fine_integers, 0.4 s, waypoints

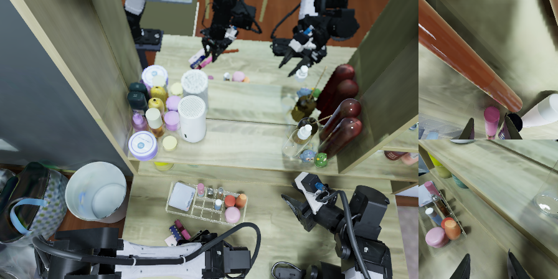R 210 -225 152, 59 63 -51, 73 -68 0, 37. L 77 14 23, 26 19 -95, -66 75 -3, 28. Camera 16 -23 896, 40 2 -92, 8 -100 1
20973,-22464,15158,-22294,-9667,-12735,3660,7683,1362,2287,-10004,26438,1281,2821

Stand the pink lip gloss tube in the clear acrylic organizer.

20905,-22424,15115,-22259,-9764,-12618,3684,7712,1459,1625,-9994,26347,1538,2764
